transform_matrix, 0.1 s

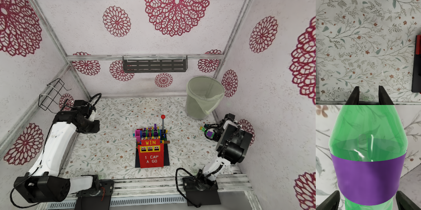R 296 -513 37, 20 -15 -97, 80 -55 25, 81. L 267 302 234, 31 -1 -95, 0 -100 1, 25. Camera -116 -46 884, 65 -3 -76, -4 -100 0
right matrix: 0.565 0.799 0.204 0.296 0.825 -0.545 -0.148 -0.513 -0.007 0.252 -0.968 0.037; gripper: 0.081
left matrix: 0.951 0.001 0.310 0.267 0.004 -1.000 -0.009 0.302 0.310 0.009 -0.951 0.234; gripper: 0.025

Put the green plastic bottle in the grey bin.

right matrix: 0.566 0.798 0.209 0.299 0.825 -0.546 -0.149 -0.512 -0.004 0.256 -0.967 0.033; gripper: 0.082
left matrix: 0.951 0.001 0.310 0.268 0.004 -1.000 -0.009 0.302 0.310 0.010 -0.951 0.234
